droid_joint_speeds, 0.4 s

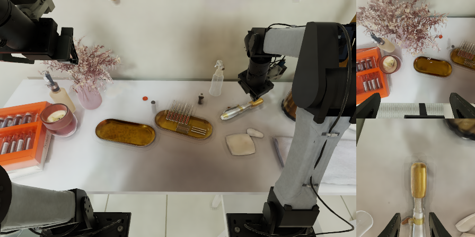R joints 0 116 87 -51 11 62, 423 -261 71, 18 -20 -96, -88 -47 -7, 39. L joints 12 76 97 -84 5 11, 271 273 320, 47 1 -88, 0 -100 -1, 92. Camera -89 7 573, 62 0 -78, 1 -100 1

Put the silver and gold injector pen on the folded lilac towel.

[0.00, -0.01, -0.01, 0.00, 0.00, 0.01, 0.57, 0.00, 0.00, 0.00, 0.00, 0.00, 0.00, 0.00]
